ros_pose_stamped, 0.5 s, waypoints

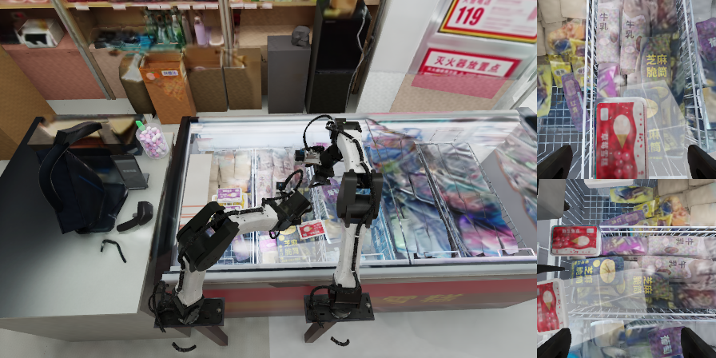R 422 -174 131, -1 50 -86, 100 1 0, 88. L 318 -64 45, 57 -2 -82, -2 -100 1, 93. Camera -182 -7 991, 57 -2 -82, -3 -100 0
right_pose: {position: {x: 0.4223, y: -0.1740, z: 0.1307}, orientation: {x: -0.678, y: -0.688, z: -0.182, w: 0.186}}
right_gripper: {position: 0.0876}
left_pose: {position: {x: 0.3178, y: -0.0641, z: 0.0454}, orientation: {x: 0.954, y: -0.008, z: 0.301, w: 0.010}}
left_gripper: {position: 0.0933}

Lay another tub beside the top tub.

right_pose: {position: {x: 0.4222, y: -0.1740, z: 0.1307}, orientation: {x: -0.679, y: -0.687, z: -0.183, w: 0.184}}
right_gripper: {position: 0.0872}
left_pose: {position: {x: 0.3153, y: -0.0564, z: 0.0379}, orientation: {x: 0.954, y: -0.004, z: 0.300, w: 0.005}}
left_gripper: {position: 0.0940}
